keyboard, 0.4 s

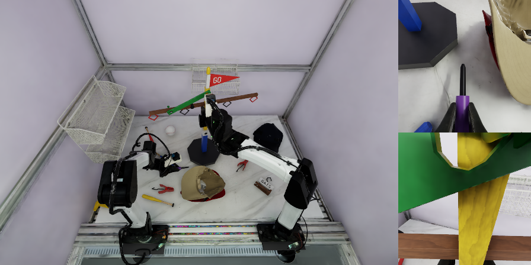R 33 516 573, -27 7 96, 96 -3 27, 24. L -111 826 427, 75 64 15, 18 1 -98, 16. Camera 885, 1 77 64, 100 -1 0

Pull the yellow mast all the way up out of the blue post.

R> r5 s1 i1 j1 x1 L> x6
